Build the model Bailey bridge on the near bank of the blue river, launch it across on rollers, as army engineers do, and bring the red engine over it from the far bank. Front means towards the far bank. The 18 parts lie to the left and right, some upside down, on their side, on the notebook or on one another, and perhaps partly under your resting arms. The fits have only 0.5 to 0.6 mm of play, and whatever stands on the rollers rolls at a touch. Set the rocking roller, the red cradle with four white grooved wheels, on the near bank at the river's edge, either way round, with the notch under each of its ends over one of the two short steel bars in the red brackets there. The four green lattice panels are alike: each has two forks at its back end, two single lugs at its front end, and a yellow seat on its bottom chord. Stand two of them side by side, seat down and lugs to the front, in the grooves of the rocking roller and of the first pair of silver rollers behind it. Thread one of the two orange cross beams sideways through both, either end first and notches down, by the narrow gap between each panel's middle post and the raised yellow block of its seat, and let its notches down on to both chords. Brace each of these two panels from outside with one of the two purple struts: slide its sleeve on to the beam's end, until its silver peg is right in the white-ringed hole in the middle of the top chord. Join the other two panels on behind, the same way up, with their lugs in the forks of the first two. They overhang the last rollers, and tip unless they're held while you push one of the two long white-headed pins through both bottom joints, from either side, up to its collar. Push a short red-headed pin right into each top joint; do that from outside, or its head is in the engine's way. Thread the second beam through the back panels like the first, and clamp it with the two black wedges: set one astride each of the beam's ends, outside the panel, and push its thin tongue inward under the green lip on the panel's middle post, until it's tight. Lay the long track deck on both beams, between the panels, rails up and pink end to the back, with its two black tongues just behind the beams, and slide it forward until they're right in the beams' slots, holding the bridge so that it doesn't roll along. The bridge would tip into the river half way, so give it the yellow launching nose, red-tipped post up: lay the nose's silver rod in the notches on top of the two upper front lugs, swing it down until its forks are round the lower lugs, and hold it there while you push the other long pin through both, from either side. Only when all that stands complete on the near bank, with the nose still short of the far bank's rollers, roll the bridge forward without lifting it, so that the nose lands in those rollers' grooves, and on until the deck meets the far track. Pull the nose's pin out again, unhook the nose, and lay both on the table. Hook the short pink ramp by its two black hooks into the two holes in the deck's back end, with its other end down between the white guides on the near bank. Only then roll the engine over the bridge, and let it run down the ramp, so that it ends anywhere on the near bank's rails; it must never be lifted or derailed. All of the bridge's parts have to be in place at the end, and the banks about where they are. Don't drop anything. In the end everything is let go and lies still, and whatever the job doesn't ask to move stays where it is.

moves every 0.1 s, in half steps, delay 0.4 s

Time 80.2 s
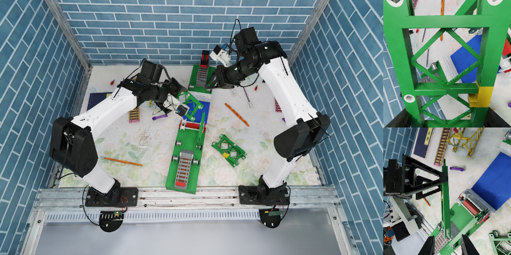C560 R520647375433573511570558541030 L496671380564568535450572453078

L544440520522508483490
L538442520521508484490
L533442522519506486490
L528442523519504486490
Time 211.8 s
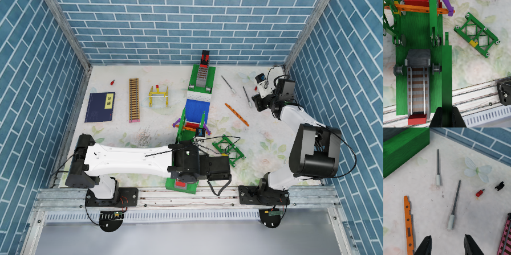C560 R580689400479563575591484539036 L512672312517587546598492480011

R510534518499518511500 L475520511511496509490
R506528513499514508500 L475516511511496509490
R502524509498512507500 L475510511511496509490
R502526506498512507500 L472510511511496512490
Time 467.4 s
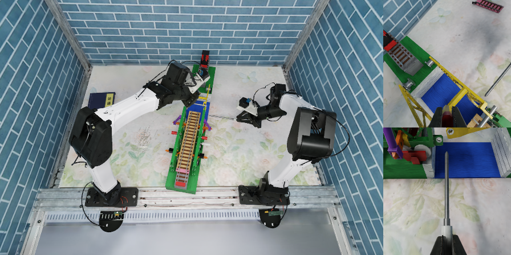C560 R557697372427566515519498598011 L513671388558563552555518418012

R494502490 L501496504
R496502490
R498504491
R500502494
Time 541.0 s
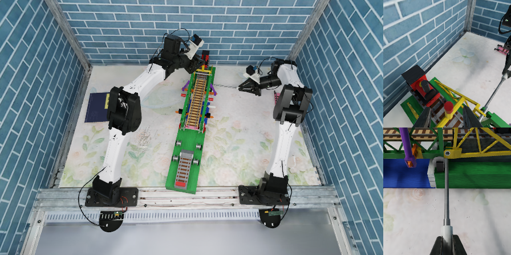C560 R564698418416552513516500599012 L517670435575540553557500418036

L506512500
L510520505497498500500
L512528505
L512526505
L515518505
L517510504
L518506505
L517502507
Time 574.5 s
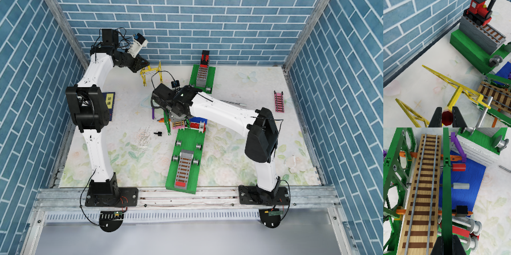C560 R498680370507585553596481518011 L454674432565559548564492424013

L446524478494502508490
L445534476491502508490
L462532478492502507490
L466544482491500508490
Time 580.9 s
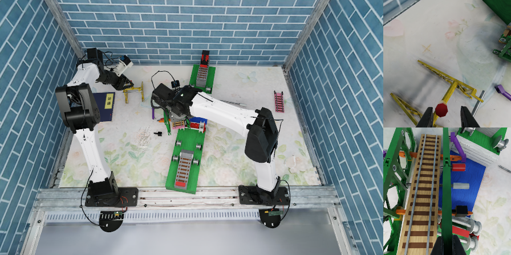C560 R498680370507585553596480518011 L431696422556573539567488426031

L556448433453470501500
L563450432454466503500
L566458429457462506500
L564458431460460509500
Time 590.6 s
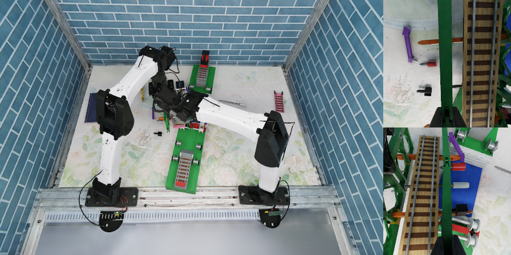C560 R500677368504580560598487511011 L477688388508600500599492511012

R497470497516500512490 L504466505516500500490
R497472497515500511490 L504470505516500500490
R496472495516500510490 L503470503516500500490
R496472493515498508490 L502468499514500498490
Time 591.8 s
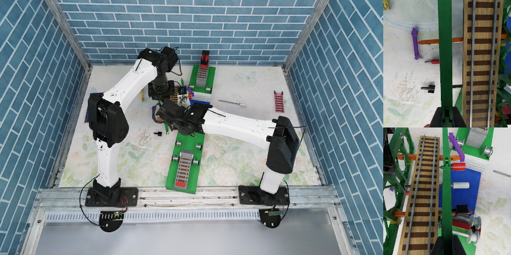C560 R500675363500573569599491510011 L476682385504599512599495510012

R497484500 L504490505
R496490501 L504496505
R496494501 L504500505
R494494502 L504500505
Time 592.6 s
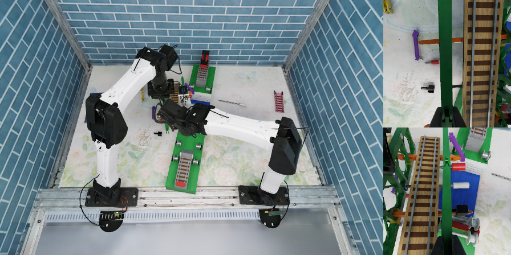C560 R501673363499570571599492510011 L476679385504599515599494510012

R496498498 L501506502
L501506502
R496498498 L501506502
L501506502
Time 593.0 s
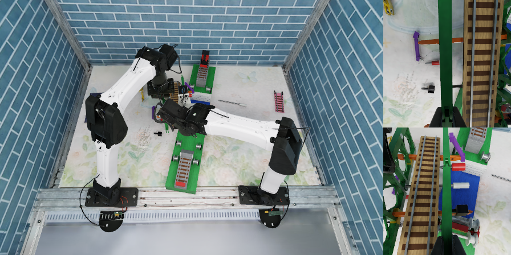C560 R501672363499570571599492510011 L476679385504599516599494510012

L501506502
L501506502
L501506502
L501506502
L501506502
L501506502
R497498497501502504490 L504504502502502499490
R497496497502502506490 L505502503504502499490
R499498490507504508490 L509498498508502501490
R502498485509504508490 L510494494511502501490
R508500485512508508490 L510488484513504502490
R506492489516510510490 L509476486518502500490
R506488492519512513490 L508468491523502499490
R506486495520512514490 L509466492523500499490
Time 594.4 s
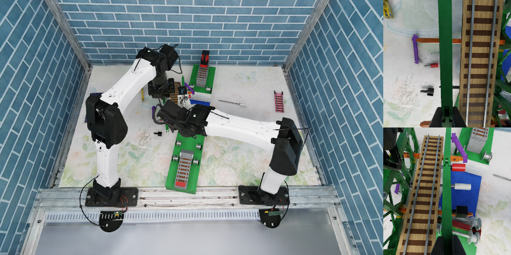C560 R500673362497570572599492511011 L477680386504599517599494509012

R508488493520514514490 L510470494523500499490
R508490493521514511490 L509472495521500497490
R511494491518514508490 L509476492519500497490
R513494491515514508490 L511476491517498498490
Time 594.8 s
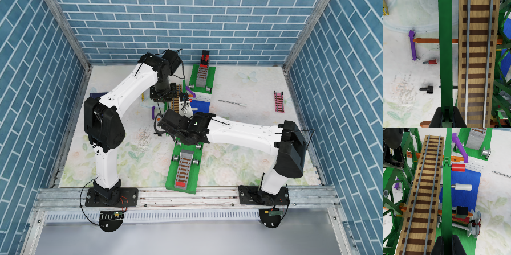C560 R501674357497567574599493511011 L479680382503598520600496505012

R518492490514514507490 L515478490516500497490
R519492489511514506490 L516480488513500497490
R519492486510514505490 L518482487512500495490
R521492484510516505490 L518482487512500495490
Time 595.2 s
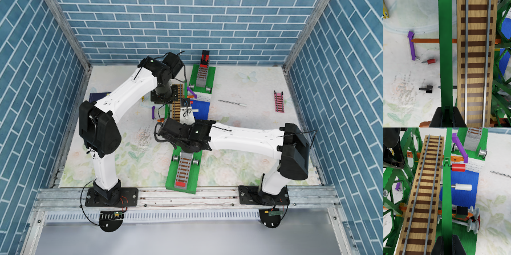C560 R502674354497563578600495508011 L480679379503597525600496501012

R521492484510516505490 L519484486512500495490
R521492484511516504490 L519482486510500494490
R522490486511516504490 L521482487510500494490
R522490486511516504490 L521482487510500494490
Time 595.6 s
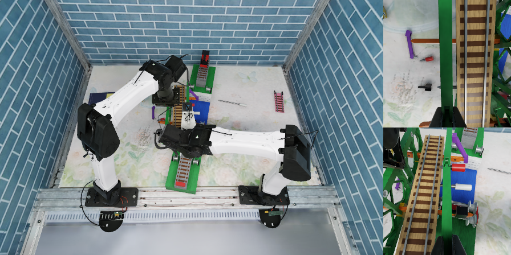C560 R503675350498562579600497505011 L482678376503596527600498498012

R522490486510516502490 L521482487510500494490
R522490486511516501490 L521482487512500492490
R521488487511516501490 L521482487512500492490
R519488489513514499490 L519480489512500492490
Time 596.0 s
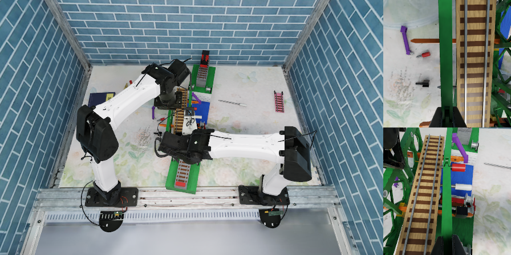C560 R504675346500562579600498502011 L484678373503596527600498494012

R519486491513514499490 L518480490512500492490
R519486491513514499490 L518480490513500494490
R516488491514514498490 L518480490513498494490
R516488491514514498490 L516482491513498494490
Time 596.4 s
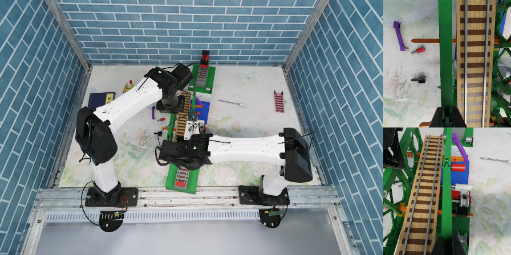C560 R506676341502562578600499498011 L487679369504596527600499490012

R512490492513514497490 L513482491513498494490
R509492492513512497490 L509484492512498495490
R510496494513512494490 L508486493512498495490
R515498492513510491490 L505488493510498496490
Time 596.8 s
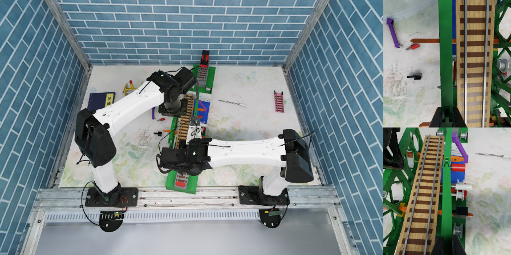C560 R508676337504562578600501494011 L490679365505596527599499487012

R513498491513510491490 L503488492510496496490
R513498491515510490490 L503488492510496496490
R513496491513510491490 L505488490512496495490
R513496491513510491490 L505488490512498495490
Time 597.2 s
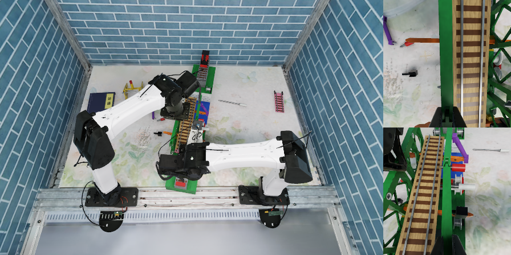C560 R508675333505562578599504490011 L492679362506596527599498484012

R515496492513510491490 L506488492512498495490
R513496494513510491490 L506486495512496495490
R513496499514508488490 L503486500510496496490
R511494501514508488490 L503488500510494496490
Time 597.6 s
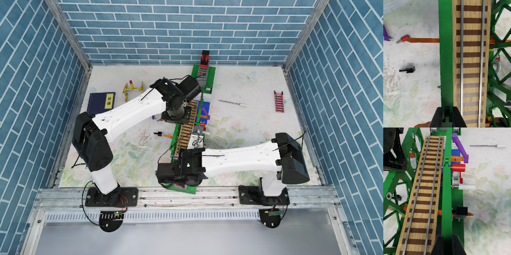C560 R509677329507562578599505488011 L493679358507596527598498482012

R511494501514506488490 L502488499512494495490
R511496501514506488490 L500488500510494496490
R510494502514504488490 L498486501510494496490
R508494506514504488490 L498486504510494496490
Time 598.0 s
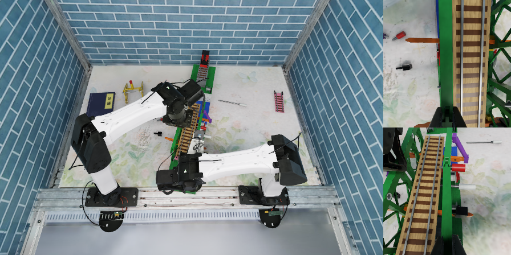C560 R509677326508562578599506485011 L495680355507596527598499479012

R508494509514504488490 L497486505510494496490
R508494512514502488490 L495486507510494496490
R506492513514502488490 L495486510510492496490
R508492515514502488490 L495486510510492496490
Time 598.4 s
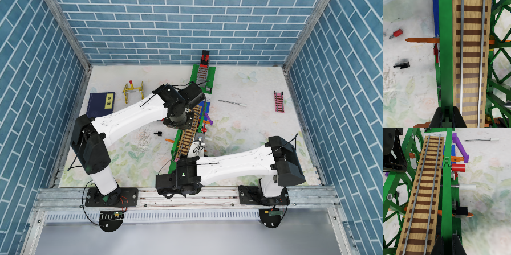C560 R510677324509562578598507483011 L496680353507596527597499478012

R508492515514502488490 L495486510510492496490
R508492515514500488490 L494486511509492495490
R509492513512498489490 L494486511509494495490
R509492511509498489490 L494488508506496498490
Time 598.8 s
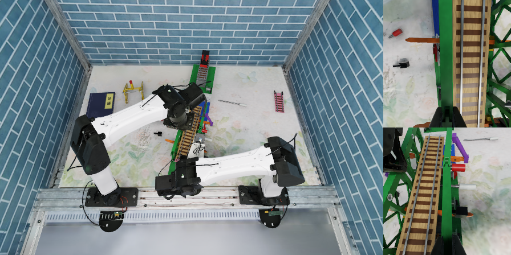C560 R510677323510562578598507482011 L496680353507596527597499477012

R508494506506500492490 L494492505
R507498505503500495490 L497498503
R505500503 L494502500
R504498502 L496502498
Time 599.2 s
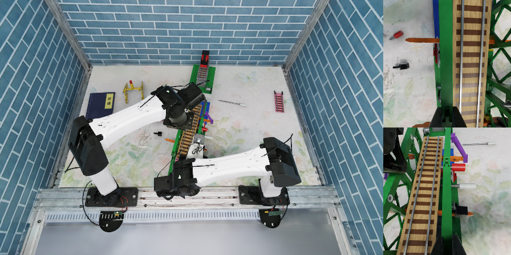C560 R510677324512559580598505482011 L496679354509595530598497479012

R504498502 L494502500
R504498502 L496502498
R504498502 L496502498
R504498502 L496502498
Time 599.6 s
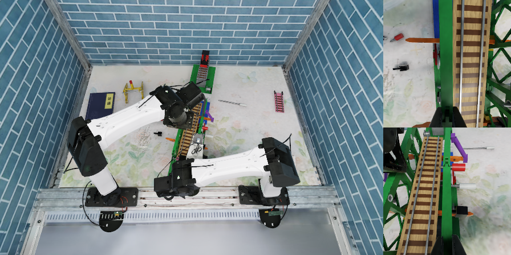C560 R510677325513557581598504482011 L496678354510594531598497480012

R504500502 L496502498
R504498502 L496502498
R504500502 L496502498
R504500502 L496502498
R506500500 L496502498
R504500499 L496504498
R504502499 L497504497
R504502499 L497506497
L499506498
R503502500 L499506498500500503490
R503504500 L499506498
R503504500 L500506500
R503506500497498497490 L500508500
R504506499 L499510498
R504506499 L497510500501498504490
R502506499499498498490 L494508500
R502506499 L494510500
R502506499 L491510502
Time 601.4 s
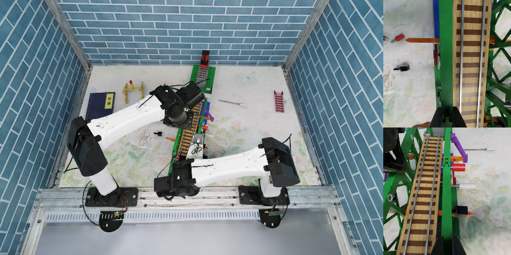C560 R510677325513557581598503482011 L496678354510594532598497480012

R502506499499500498490 L490510501501496504490
R502506499 L490512501501496504490
R502506499 L490512498501496504490
R502508499497498497490 L489514499501496507490
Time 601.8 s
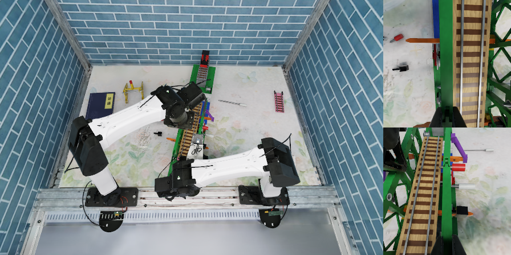C560 R510677325513556582599502483011 L496678354509594531598497480012

R502508499 L487514498501496507490
R502508499 L487514498501496507490
R502506499 L487512498500496506490
R502504499 L489510499501498504490
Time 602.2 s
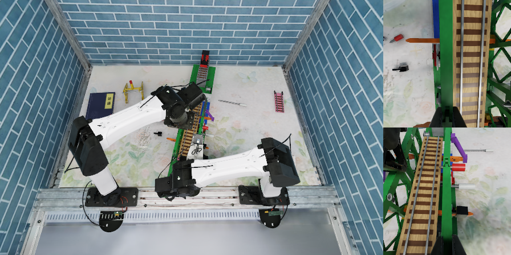C560 R511677325513556582599501483011 L497679354509594532598497480012

R502504499 L487510501501498504490
R502504499 L489510499
L489508499
L490504498
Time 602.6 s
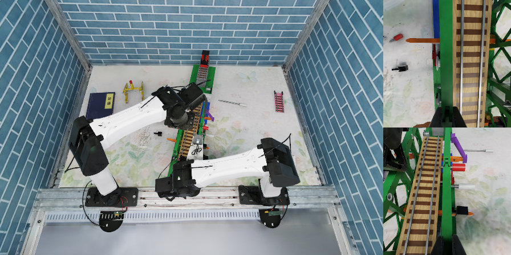C560 R511678325513556582599500484011 L497679354509594532598497481012

L494502500
R497496500
R497496500
R497498500
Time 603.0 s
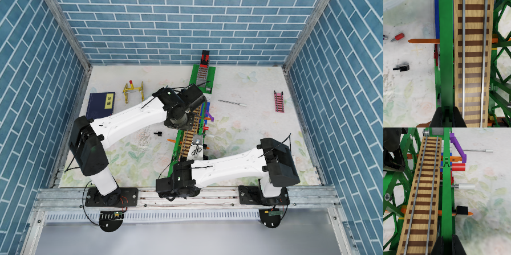C560 R511679325514556582599499484011 L496680354507595532598499481012

R497498500
R497496500
hold
R497496500 L500496500
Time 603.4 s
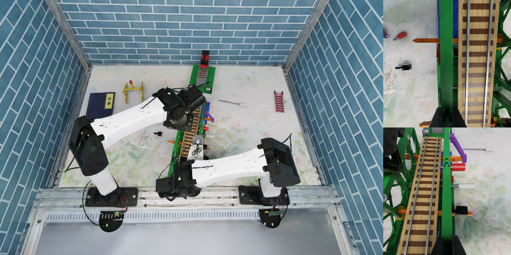C560 R511679325513557581599499484011 L495681354506595532598500482012

R497496500 L502496499
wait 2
R497498500
R496500501 L501498502
R496502501 L501500502
R497504500 L503502500
R497506500 L501504502
R497508500 L501506502
R497510503 L503506503
R497512503 L503506503
R497514503 L503508503
R497516500 L503508503
R498516501 L503508503
R500514503 L503506503
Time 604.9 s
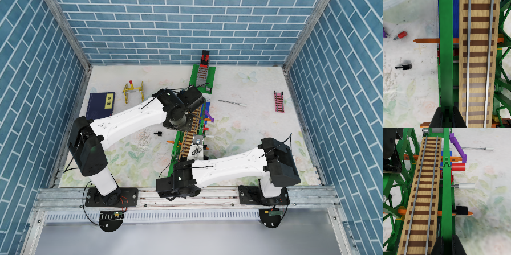C560 R511679325513557581599499484011 L495681354506595532598500482012

R500512503 L503504503
R500510503 L503504503
R498510501 L503502503
R498510501 L503502503
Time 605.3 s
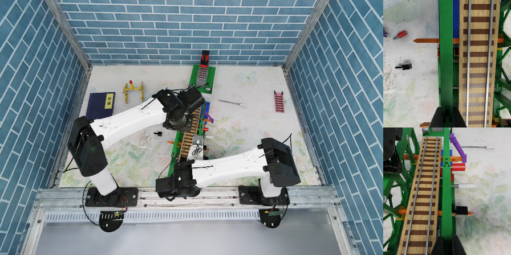C560 R511680325513558581599500484011 L494682354506595532598500482012

R498508501 L503502503
R497506503 L503500503
R498504504 L503500503
L504500502
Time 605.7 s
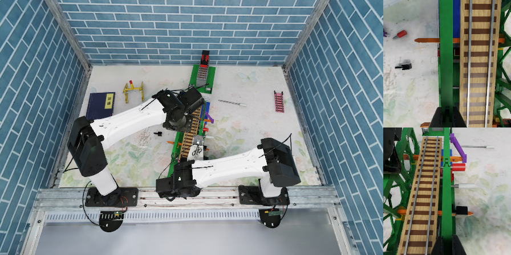C560 R511680325513558581599500484011 L494682354506595532598500482012

L504500502
L504500502
hold
hold
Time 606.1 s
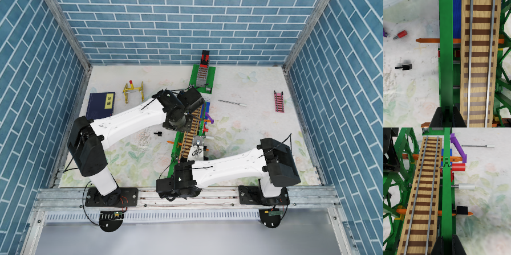C560 R511681325513558581599500484011 L494683354506595532598500482012

hold
hold
hold
R499502498 L503500497
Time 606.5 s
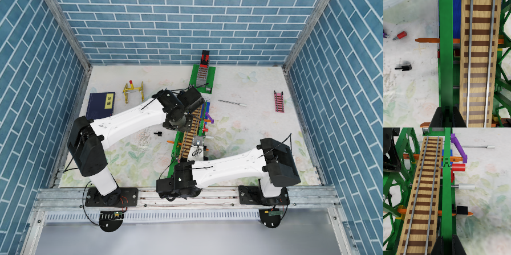C560 R511681325513557581599501484011 L494682354506594532598500482012

L506500498
R497502500 L506502498
R498504501 L507502496
R499504498 L506504495
R497504497 L506506495
R497506497 L505508496
R499506498 L503510495
R500508497 L503512495
R500508497 L502514493
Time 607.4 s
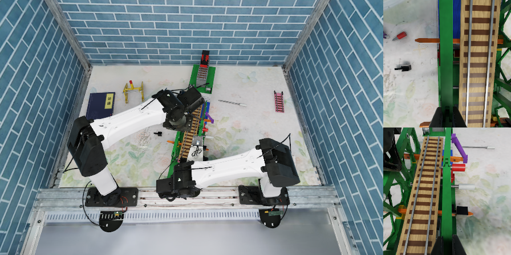C560 R511681325513557581599500484011 L495682354506594533598500482012

R500508497 L502514493
R500508497 L501514492
R500508497 L501512492
R500508497 L501510492
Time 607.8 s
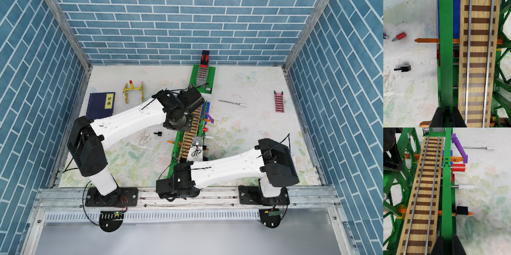C560 R511681325513556582599499484011 L495683354507594533598500482012

R500508497 L501510492
R500508497 L499510490
R499506496 L499510490
R499506496 L499508490
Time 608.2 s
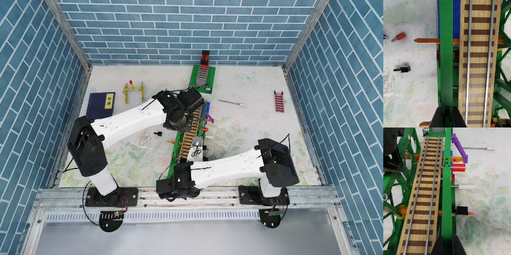C560 R511681325513556582599499485011 L495683355506594533598500482012

R499506496 L499506490
R499506496 L499506490
R499506496 L499506490
R499506496 L499504493
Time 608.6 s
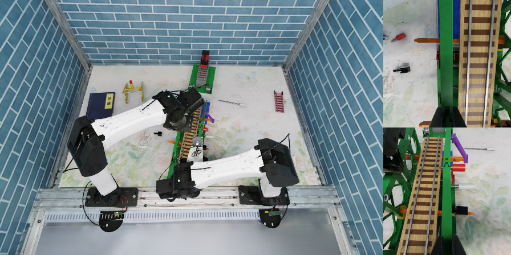C560 R511681325513555582599500485011 L495684355506594534598500482012

R499506496 L499504493
R499506496 L498504494
R500506497 L499502496
R500506497 L500502494
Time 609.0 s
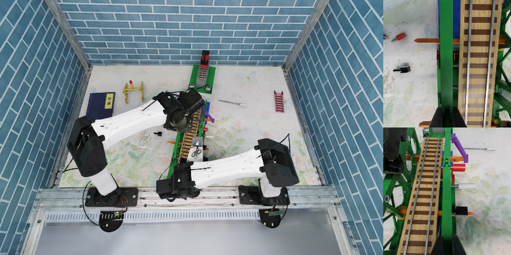C560 R511681325513555582599500485011 L495684354506594534598500482012

R500506497 L502502496
R500506497
R500504497
hold
L501498504
L501498504
hold
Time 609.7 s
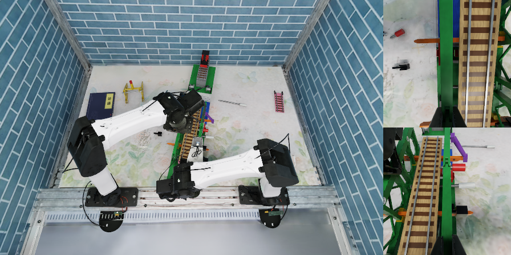C560 R511682325513556582599500484011 L495684353506595532598500482012

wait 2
R502498499 L498500501
R503498497500500497490
R502498493 L497500497500500503490
R501498492 L498500494
R501498489 L498500491
R501498489 L498498491
R501498489 L498498491
R499498487 L498498491
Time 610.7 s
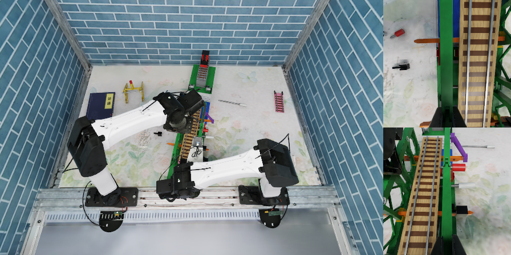C560 R511682325513556582599500484011 L495684353506595532598500482012

R498498489 L499498493
R498498491499500498490 L499498493
R499498493 L499498493
R499498493 L498498494
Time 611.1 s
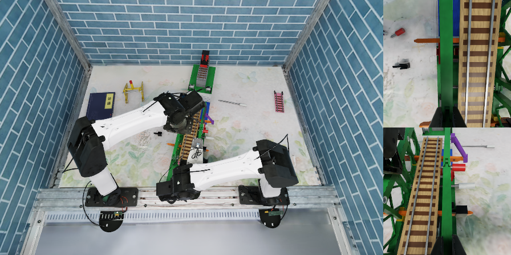C560 R511682324513556582599500484011 L495684353505594532598501482012

R499498493 L499498496
R499498493 L499498496
R499498496 L499498496
hold
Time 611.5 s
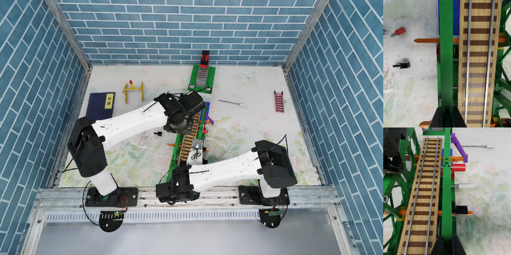C560 R511682323513556582599500484011 L495684352505595532598501482012

hold
hold
hold
hold
